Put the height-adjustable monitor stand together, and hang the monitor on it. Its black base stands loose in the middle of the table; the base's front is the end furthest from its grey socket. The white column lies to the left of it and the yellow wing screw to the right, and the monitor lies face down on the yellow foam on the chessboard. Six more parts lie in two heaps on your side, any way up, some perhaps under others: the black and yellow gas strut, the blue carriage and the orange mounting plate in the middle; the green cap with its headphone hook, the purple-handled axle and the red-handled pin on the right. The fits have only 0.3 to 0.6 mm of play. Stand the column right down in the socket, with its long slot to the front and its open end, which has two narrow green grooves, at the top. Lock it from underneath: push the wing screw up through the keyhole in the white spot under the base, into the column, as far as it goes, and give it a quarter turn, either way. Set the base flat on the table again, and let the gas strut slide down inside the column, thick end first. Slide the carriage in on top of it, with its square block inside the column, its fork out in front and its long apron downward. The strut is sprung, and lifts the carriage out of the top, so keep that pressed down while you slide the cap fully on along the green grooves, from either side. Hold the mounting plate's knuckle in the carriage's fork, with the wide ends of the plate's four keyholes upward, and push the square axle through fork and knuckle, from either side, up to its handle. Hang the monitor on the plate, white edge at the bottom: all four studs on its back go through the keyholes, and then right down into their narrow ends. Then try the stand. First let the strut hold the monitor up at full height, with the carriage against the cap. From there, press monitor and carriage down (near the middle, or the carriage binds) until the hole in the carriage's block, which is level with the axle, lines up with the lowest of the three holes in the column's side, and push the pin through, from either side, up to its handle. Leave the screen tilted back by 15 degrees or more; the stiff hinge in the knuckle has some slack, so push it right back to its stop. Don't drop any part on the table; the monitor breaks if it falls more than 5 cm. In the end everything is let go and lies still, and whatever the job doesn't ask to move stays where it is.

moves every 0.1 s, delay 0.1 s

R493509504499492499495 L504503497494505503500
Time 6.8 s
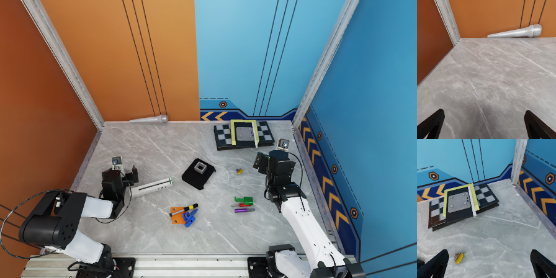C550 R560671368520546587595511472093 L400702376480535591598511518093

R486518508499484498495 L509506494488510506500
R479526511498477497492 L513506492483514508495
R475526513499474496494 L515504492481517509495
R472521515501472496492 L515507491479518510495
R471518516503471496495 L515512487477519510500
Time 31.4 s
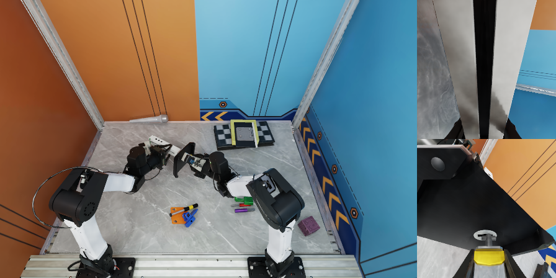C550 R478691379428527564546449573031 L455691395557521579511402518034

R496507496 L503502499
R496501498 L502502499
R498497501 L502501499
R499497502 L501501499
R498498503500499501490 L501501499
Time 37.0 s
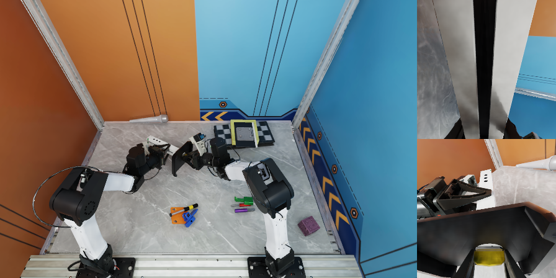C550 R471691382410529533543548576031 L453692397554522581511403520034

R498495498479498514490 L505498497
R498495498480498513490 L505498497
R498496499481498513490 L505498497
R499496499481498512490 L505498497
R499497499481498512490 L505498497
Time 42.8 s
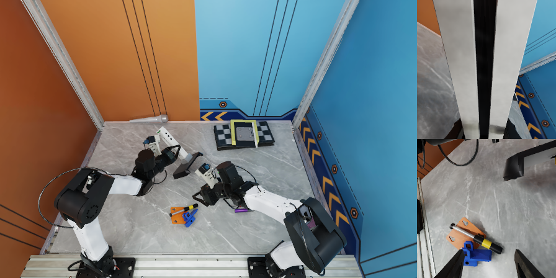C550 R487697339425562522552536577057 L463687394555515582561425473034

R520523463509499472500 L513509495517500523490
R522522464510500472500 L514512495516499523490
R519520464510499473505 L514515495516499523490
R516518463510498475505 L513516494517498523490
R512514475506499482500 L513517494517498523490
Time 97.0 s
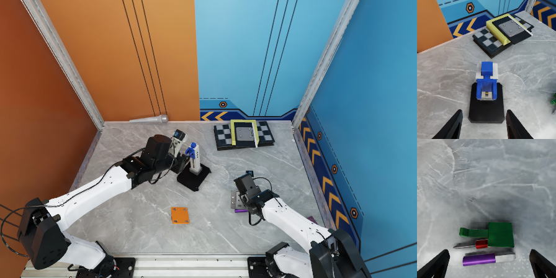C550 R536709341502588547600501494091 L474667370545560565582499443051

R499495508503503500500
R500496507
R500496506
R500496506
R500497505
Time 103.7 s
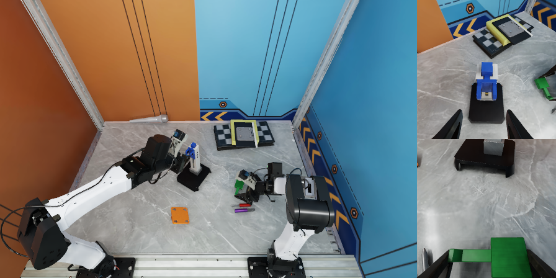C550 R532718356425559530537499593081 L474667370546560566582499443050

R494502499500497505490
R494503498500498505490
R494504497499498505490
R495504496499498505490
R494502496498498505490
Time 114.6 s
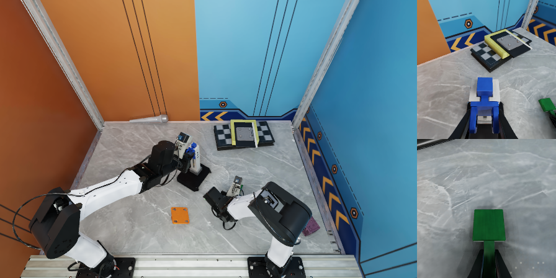C550 R527722353533563570591500458012 L480673377551547572582499442029

R499489499499498499490 L499506498499500501500
R499479497497497498490 L498512497497500502500
R492469502498489499490 L497518495496500503500
R485463508500481500490 L496524494495500504500
R483466510501475499490 L495530492493500505500
R484470509500472498490 L494535491492500506500
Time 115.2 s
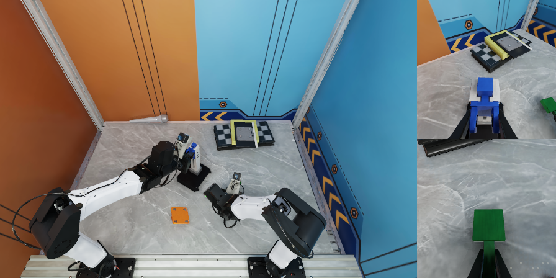C550 R524713353525565572594500467012 L480673377552545573582499442029

R486475507500471498490 L493541489490500508500
R485475506500471498490 L492547488488500509500
R482474506501470499490 L491553486487501511500
R481473507501470500490 L490559485485501512500
R480472507502470501490 L489564483483501513500
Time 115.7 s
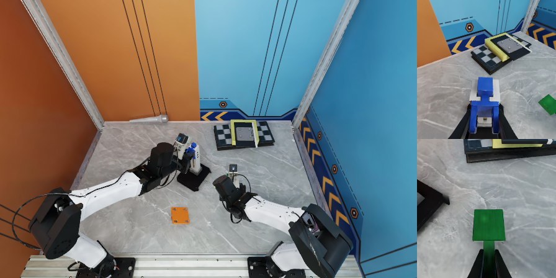C550 R521704355502567574600499498012 L479673377552543574582499443029

R479470507502470501490 L489570482482501514500
R481475505503476502490 L488570482481501515500
R480471506504476502490 L489569482481501515500
R480470506504475503490 L489568482481501515500
R479464508504473503490 L489566482481501515500
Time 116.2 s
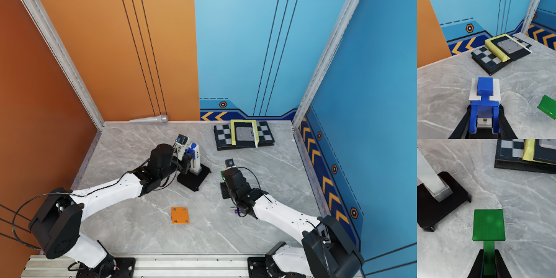C550 R518698355483569571597499523012 L479674377552542574582499443029

R478459508505471504490 L489557482483501513500
R477459506505469504490 L489554481483501513500
R478461504505469504490 L489554481483501513500
R478462503505468504490 L488552482483501513500
R478464502504468503490 L488551482484501513500
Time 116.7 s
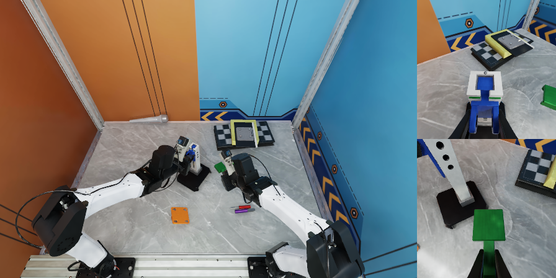C550 R514686359460568562585502552012 L479678377552544574582499443029

R480466504504470503490 L488551482484501513500
R482468505504472503490 L489551482484501513500
R486476502504479503490 L488551482483501513500
R486478502504482502490 L488551482483501513500
R487480503504484502490 L488550482483501513500
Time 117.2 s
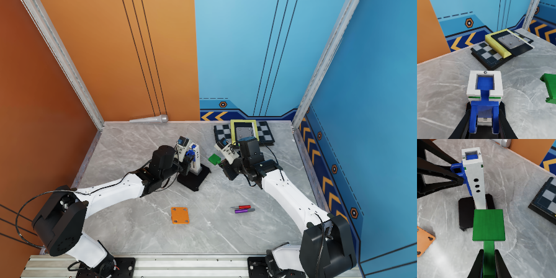C550 R510676362445566551569503572012 L479678377552544574582499443029

R488479507504485503490 L489550482483501513500
R490481507504488503490 L489550482484501513500
R489486505504491503490 L489550482484501513500
R488489504504493503490 L488550482483501513500
R487490506504495503490 L488550482484501513500
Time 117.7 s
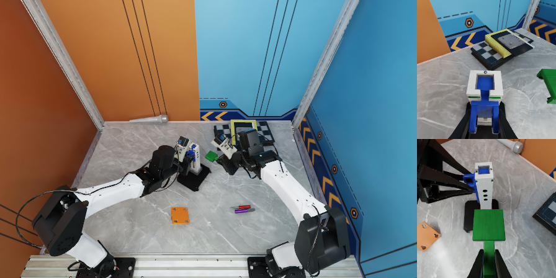C550 R508672364439566544560503580012 L479678377552544574582499443029

R487489508504496503490 L488550482484501513500
R486488508505496503490 L489550482484501513500
R486488507505496503490 L488550482484501512500
R488489505505497503490 L488550482484501512500
R490489505505497503490 L488550482484501513500
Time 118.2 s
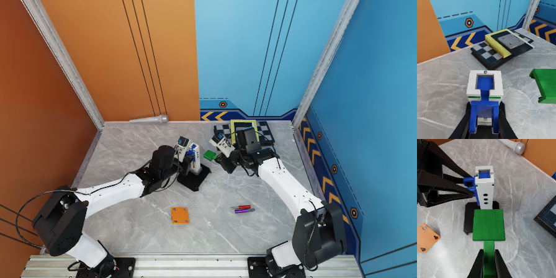C550 R506672365438566542559503581012 L479678377552544574582499443029

R492489505505497503490 L489549482483501513500
R492489505505498503490 L489549482483501513500
R492489505505498503490 L489549482483501513500
R492488505505498503490 L489549482483501513500
R493489505505498503490 L489549482483501513500
R495491505504498502490 L489549482484501513500
R496495502 L489549482484501513500
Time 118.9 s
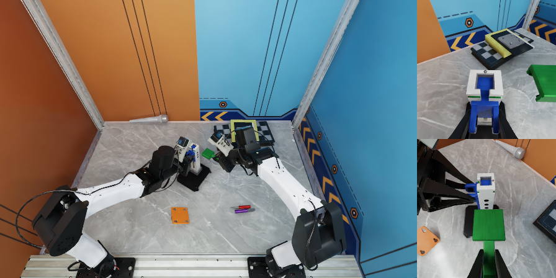C550 R505670366437564543558502582012 L479678377552544574582499443029

R497498500 L488549483483501513500
L488549483483501513500
L488549483483501513500
L489549482483501513500
L489549482483501513500
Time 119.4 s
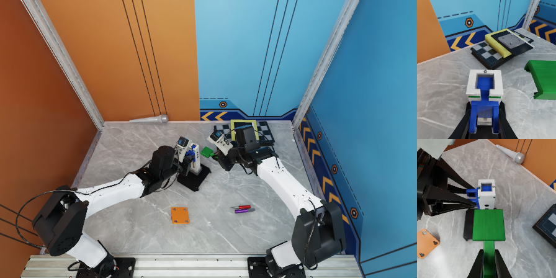C550 R503669367435563544557501582012 L479678377552544574582499443029

L489549482483501513500
L489549482484501513500
L489549482484501513500
L489549482483501513500
R497502501499501499490 L488549483484501513500
R494502502 L488549483483501513500
R492502504498501499490 L488549482483501513500
R494501507 L489549482484501513500
R495499508499503499490 L489549482484501512500
R496500507499503499490 L489549482484501513500
R496500507499503499490 L489549482484501513500
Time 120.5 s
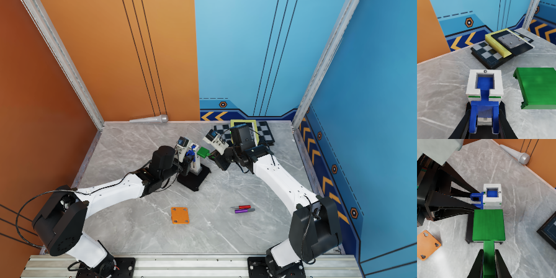C550 R500670367434563541554502584012 L479678377551544574582499443029

R499500506499504499490 L489549482484501513500
R502500505499504499490 L488549483484501513500
R503499504500504499490 L488549483484501513500
R503499504500503499490 L488549483484501513500
R503499503500503499490 L489549482484501513500
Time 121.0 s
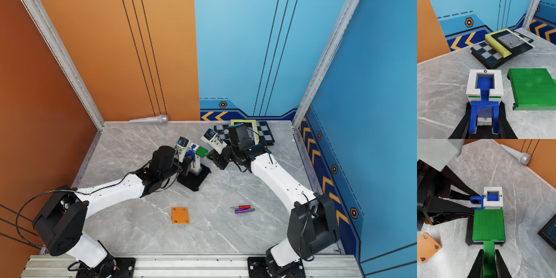C550 R498670368435564541554502584012 L479678377551544574582499443029

R503499503500503499490 L489548482484501512500
R503500503 L489548482484501512500
R502500502 L488548483484501513500
L489548482484501513500
L489548482484501513500
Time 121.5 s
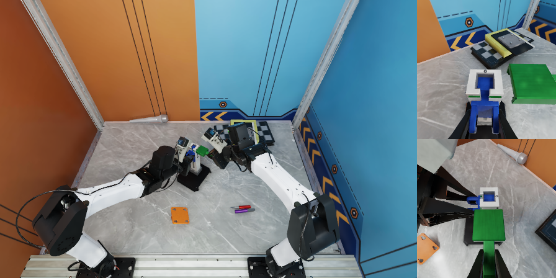C550 R499670369436564543556501583012 L479678377551544574582499443029

L489548482484501512500
L488548483484501512500
R497501501 L488548483484501512500
R495500502 L489548482484501513500
R495500504 L489548482484501512500
R496499505 L489548482484501512500
R497501502499499500490 L489548482484501512500
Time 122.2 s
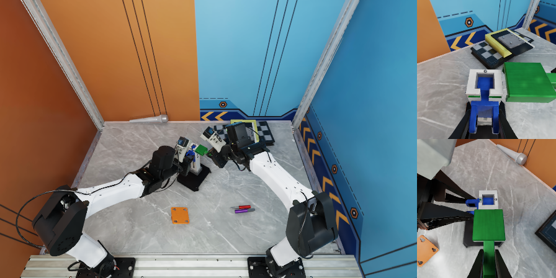C550 R498669370436564543557501582012 L479678377551544574582499443029

R496503499 L489548482484501513500
R496501499500498500490 L489548482484501513500
R496498500501499501490 L488548483484501513500
R496498502 L488548483484501512500
R495499504 L488548483484501512500
